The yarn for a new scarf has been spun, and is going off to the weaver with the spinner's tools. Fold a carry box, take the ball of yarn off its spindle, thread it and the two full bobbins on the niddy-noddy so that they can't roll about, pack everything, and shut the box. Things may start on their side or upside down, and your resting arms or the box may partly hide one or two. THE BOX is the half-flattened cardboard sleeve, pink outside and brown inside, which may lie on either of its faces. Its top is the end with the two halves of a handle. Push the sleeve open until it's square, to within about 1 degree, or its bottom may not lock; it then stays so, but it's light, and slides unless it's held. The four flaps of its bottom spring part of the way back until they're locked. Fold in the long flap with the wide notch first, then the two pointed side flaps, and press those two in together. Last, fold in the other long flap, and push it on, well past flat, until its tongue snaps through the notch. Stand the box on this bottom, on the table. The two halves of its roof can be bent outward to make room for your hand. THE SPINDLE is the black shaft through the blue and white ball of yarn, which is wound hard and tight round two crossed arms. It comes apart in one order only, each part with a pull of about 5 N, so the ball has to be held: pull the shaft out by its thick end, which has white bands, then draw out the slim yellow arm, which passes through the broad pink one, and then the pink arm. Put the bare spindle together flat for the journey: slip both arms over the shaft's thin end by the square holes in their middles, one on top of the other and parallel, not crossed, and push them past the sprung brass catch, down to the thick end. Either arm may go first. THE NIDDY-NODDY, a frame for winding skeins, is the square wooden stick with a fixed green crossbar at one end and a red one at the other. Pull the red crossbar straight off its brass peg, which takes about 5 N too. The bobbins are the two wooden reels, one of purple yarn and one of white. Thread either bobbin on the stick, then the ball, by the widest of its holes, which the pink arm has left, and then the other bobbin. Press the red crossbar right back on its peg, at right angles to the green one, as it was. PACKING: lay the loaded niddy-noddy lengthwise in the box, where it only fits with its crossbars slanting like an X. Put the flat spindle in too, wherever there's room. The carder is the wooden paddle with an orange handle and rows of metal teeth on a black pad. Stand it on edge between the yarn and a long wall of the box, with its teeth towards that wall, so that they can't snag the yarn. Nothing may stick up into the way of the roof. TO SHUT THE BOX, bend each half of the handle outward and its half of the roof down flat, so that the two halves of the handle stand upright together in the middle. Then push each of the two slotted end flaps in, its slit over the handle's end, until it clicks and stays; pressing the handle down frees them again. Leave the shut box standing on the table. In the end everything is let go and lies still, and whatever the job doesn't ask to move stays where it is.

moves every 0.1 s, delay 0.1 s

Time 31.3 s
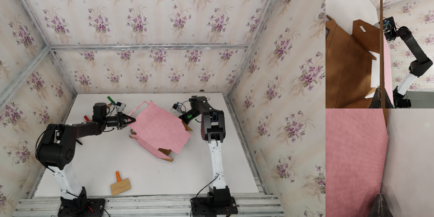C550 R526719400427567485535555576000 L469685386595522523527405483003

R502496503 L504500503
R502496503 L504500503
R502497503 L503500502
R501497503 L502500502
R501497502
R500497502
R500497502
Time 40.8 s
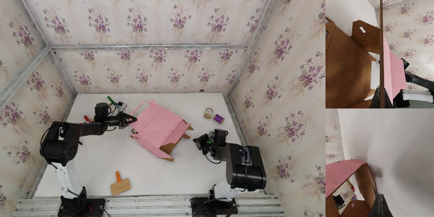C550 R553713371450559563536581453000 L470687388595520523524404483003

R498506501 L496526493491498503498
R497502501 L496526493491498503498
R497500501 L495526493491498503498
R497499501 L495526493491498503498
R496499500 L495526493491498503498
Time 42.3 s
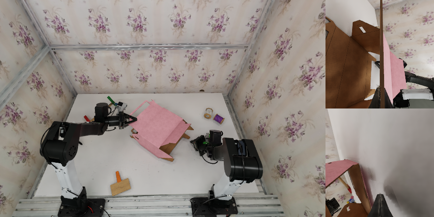C550 R548720371449562560536579449000 L470687388595520523524404483003

R493482520513502506500 L495526493491498503498
R493472518518502510500 L495526493491498503498
R491467514520501513500 L496526493491498503498
R486466514522501515500 L496526493491498503498
R482462517525501516500 L496526493491498503498
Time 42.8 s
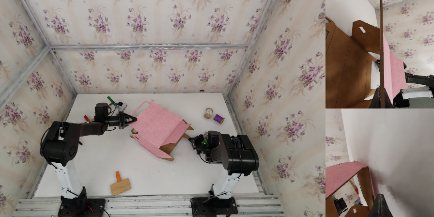C550 R546716375447548570526588460000 L470687388595520523524404483003

R479461520523508512500 L495526493491498503498
R479460522521516509500 L495526493491498503498
R482460525517520505500 L495526493491498503498
R488466526513523504500 L496526493491498503498
R493472527510519503500 L496526493491498503498
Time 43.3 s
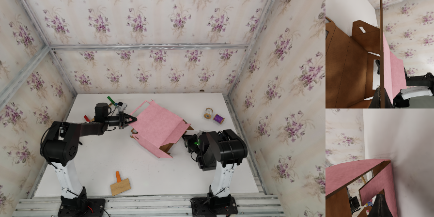C550 R534710378452532582514595472000 L470687388595520523524404483003

R494475528508514502500 L496526493491498503498
R499480524507510502500 L495526493491498503498
R501486517505507501500 L495526493491498503498
R510493508503506500500 L495526492491498503498
R517495503502505500500 L496526492491499503498
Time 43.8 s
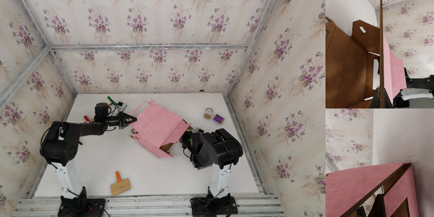C550 R531705383458526587510596476000 L470687388595520523524404483003

R522497498502502500500 L496526492491499503498
R527499493502498499500 L496526492491499503498
R527498494504490499500 L496526492491499503498
R523495495506482499500 L496525492491499503498
R521492491507480499500 L496525492491499503498
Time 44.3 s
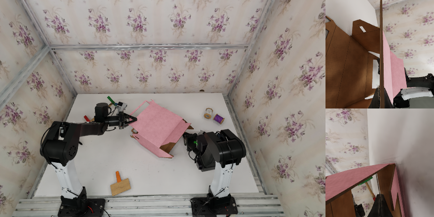C550 R541708381456529585510596473000 L470687388595520523524404483003

R515494481505478499500 L496525492491499503498
R511492474504481498500 L496525492491499503498
R512491469503486497500 L496525492491499503498
R504479476504489494500 L496525492491499503498
R496470485504491490500 L496525492491499503498
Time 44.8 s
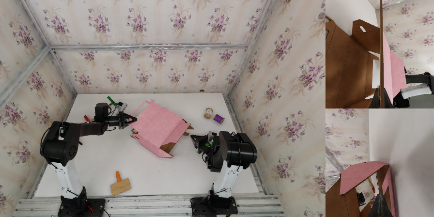C550 R550706373445527579513596476000 L470687388595520523524404483003

R487465488502492487500 L496525492491499503498
R484468486498493485500 L496525492491499503498
R484474478495494483500 L496525492491499503498
R488481470492496481500 L496525492491499503498
R487493461490496477500 L496525492491499503498
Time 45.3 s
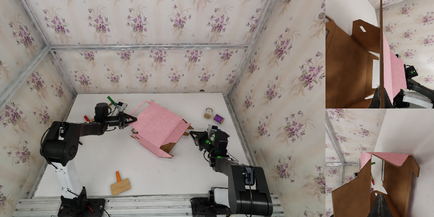C550 R543687368442529576530594487000 L470687388595520523524404483003

R486501456489495473500 L496525492491499503498
R487512460489494472500 L496525492491499503498
R491517466490495472500 L496525492491499503498
R494520472491495471500 L496525492491499503498
R494517475494495470500 L496525492491499503498
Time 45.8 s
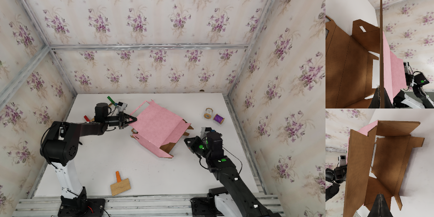C550 R534688353445552565558580484000 L470687388595520523524404483003

R495511478499493468500 L496525492491499503498
R496508480502492467500 L495525493492499503498
R499504482505491465500 L495525492491498503498
R502502483507490464500 L496525492491499503498
R505499484510488463500 L496525492491499503498
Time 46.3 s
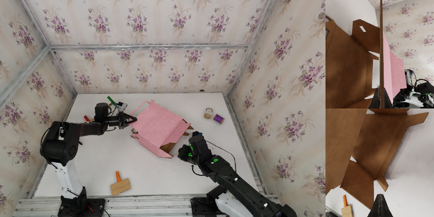C550 R526693342458571556585553497000 L470687388595520523524404483003

R508496484512487463500 L496525492492499503498
R510491485514486462500 L496525492492499503498
R510486486517486463500 L496525492491499503498
R510482490519485464500 L496525492491499503498
R510480492521485465500 L496525492492498503498
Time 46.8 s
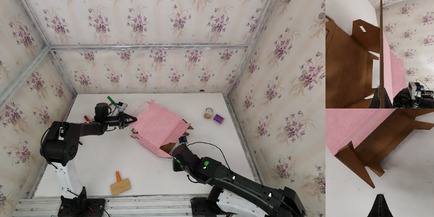C550 R523693333474577559596512526000 L470687388595520523524404483003

R508480497522486466500 L496525492492499503498
R505481499523486468500 L495525493492498503498
R499485502526484467500 L495525493492498503498
R492488503529481465500 L496525492492499503498
R485497506530481465500 L496525492491499503498
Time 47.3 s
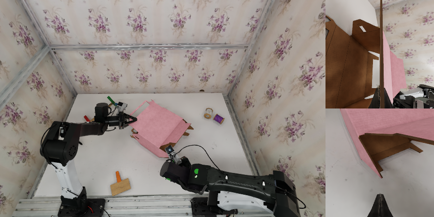C550 R520691329485568572581467548000 L470687388595520523524404483003

R480505509530481467500 L496525492491499503498
R481514509529483469500 L496525493492498503498
R482516507528483471500 L496525492492499503498
R486505506522489481500 L496525493492498503498
R492493507515495491500 L495525493492498503498
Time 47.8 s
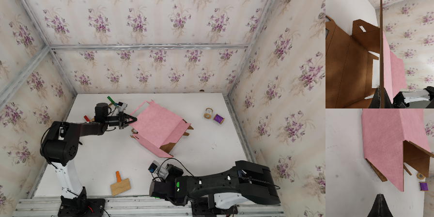C550 R513702328489551585544426550000 L470687388595520523524404483003

R495485507510499499500 L495525493491498503498
R499486506507501500500 L495525493492498503498
R502489505506501499500 L496525492492499503498
R503491504505501498500 L496525492492499503498
R503493503504501499500 L496525492492498503498
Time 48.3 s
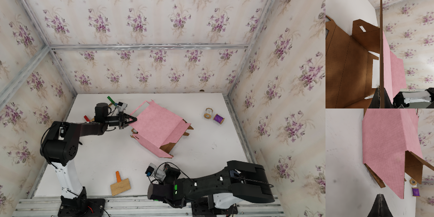C550 R512699330488545588543422546000 L470687388595520523524404483003

R502495502 L496525492492498503498
R501496501 L495525493492498503498
R501498501 L495525493491498503498
L495525493492498503498
L496525493492499503498
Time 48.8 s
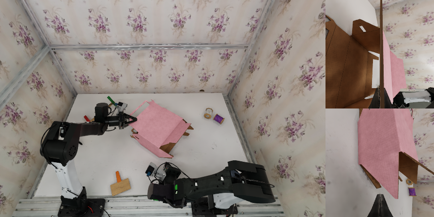C550 R512698330488543590543421543000 L470687388595520523524404483003

L496525492492498503498
L496525492492499503498
R518498493489503504500 L496525493492498503498
R535494487479506509500 L495525493492498503498
R550502482467513514500 L496525493492498503498
R559516480458518515500 L495525493492498503498
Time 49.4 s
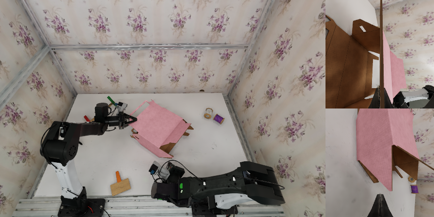C550 R519693329486551585553431550000 L470687388595520522524404483003

R550531480457517510500 L495525493492498503498
R538536479459514509500 L495525493492498503498
R523538478461511510500 L496525493492498503498
R516538479462510513500 L496525492492498503498
R508534480464509518500 L496525493492498503498
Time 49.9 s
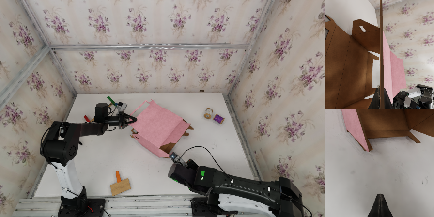C550 R536701327494581559576465555000 L470687388595520522524404483003

R500529480466507523500 L495525493492498503498
R490519483472504528500 L495525493492498503498
R483510486476502532500 L495525493492498503498
R477502493482500534500 L496525493492498503498
R474498498486499535500 L496525493492498503498
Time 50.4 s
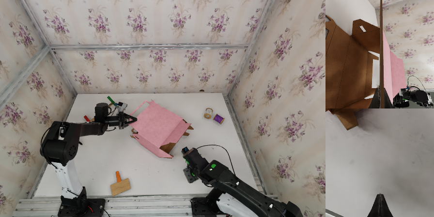C550 R540708325478591535590506543000 L470687388595520522524404483003

R471496504490499536500 L495525493492498503498
R469494509492499537500 L495525493492498503498
R463496521494499540500 L495525493492498503498
R459498532495500541500 L496525493492498503498
R459505535496500540500 L496525493492498503498
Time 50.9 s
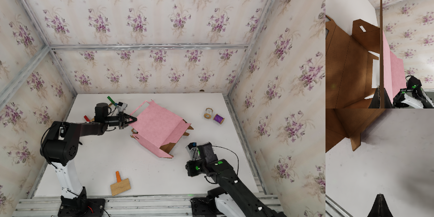C550 R535711331449581528585543530000 L470687388595520522524404483003

R460503537499500540500 L496525493492498503498
R468493529504499531500 L495525493492498503498
R475483522507498523500 L495525493492498503498
R482477514509497516500 L495525493492498503498
R487483506505497511500 L496525493492498503498
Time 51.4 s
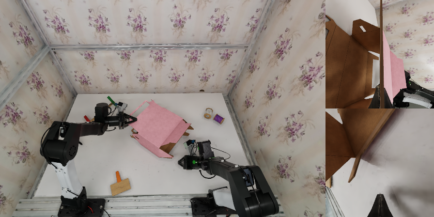C550 R527716340430566528571565525000 L470687388595520522524404483003

R491489500501497509500 L496525493492498503498
R492492497500497507500 L496525493492498503498
R493494497500497506500 L495525493492498503498
R495497497499497504500 L495525493492498503498
R497498497499498503500 L495525493492498503498
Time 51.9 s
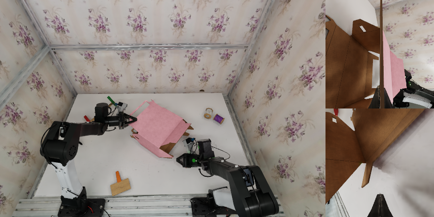C550 R525713340425560528566569528000 L470687388595520522524404483003

R499500498 L496525493492498503498
L496525493492498503498
R501502500 L495525493492498503498
R501502500 L495525493492498503498
L495525493492498503498
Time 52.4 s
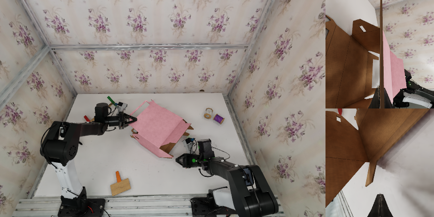C550 R525713340424559527565571527000 L470687388595520522524404483003

L496525493492498503498
L496525493492498503498
L496525493492498503498
L496525494492498503498
L497525495492498503498
L497525496492498503498
L497524496492498503498
L496524496492498503498
L495524496492498503498
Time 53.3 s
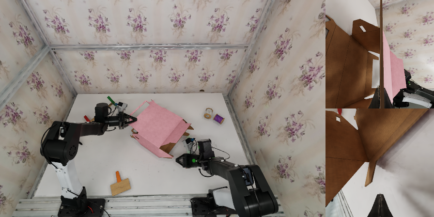C550 R525713340424559527565571528000 L470687388596519522523404483003

L495524496492498503498
L496524496492498503498
L496524496492498503498
L496524496492498503498
L496524496492498503498
L496524496492498503498
L497524497492498503498
L497524498492498503498
L497524499492498504498
L497524499492497504498
L497524498492497504498
L496524498492497504498
L496524498492497504498
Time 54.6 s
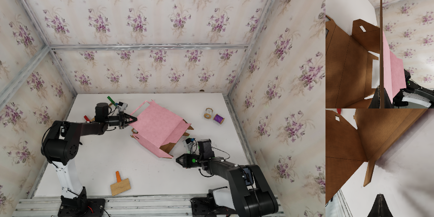C550 R525713340424559527565571527000 L471687388596519522523404483003

L496524498492497504498
L496524497492497504498
L496524497492497504498
L496524498492497504498
R495503503500501500500 L497524497492497504498
R489506505501502500500 L496524498492497504498
R485508508 L496524498492497504498
R483508509502503501500 L496524497492497504498
R486507509502504501500 L496524498492497504498
R487505508502505501500 L496524498492497504498
